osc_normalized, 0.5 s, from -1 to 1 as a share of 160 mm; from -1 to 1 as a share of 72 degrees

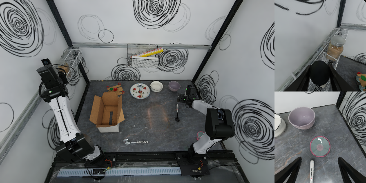R 440 -353 100, 68 -19 -71, -26 -96 1, 90. L 360 541 427, 77 57 -29, 57 -82 -10, 44. Camera -138 82 884, 64 -3 -77, -2 -100 2

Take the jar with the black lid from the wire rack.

[0.000, 0.000, 0.000, 0.000, 0.000, 0.000, -1.00, -0.014, -0.032, 0.291, -0.002, 0.001, -0.001, 0.13]
